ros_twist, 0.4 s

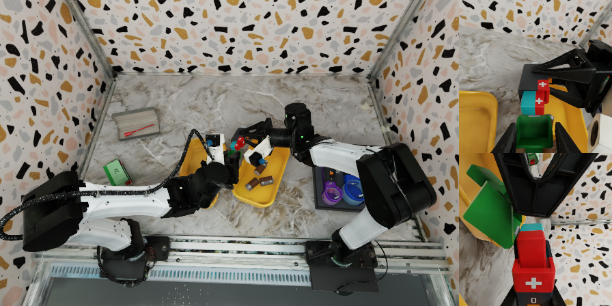R 324 -17 155, 28 90 -35, 29 26 92, 27. L 245 20 171, 86 -38 -34, -27 -90 33, 38. Camera -136 0 842, 50 3 -87, 3 -100 -2

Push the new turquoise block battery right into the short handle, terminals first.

right_twist: {linear: {x: 0.001, y: 0.000, z: 0.001}, angular: {x: 0.01, y: -0.01, z: 0.00}}
right_gripper: {position: 0.013}
left_twist: {linear: {x: 0.001, y: -0.004, z: -0.001}, angular: {x: 0.00, y: 0.00, z: 0.00}}
left_gripper: {position: 0.038}
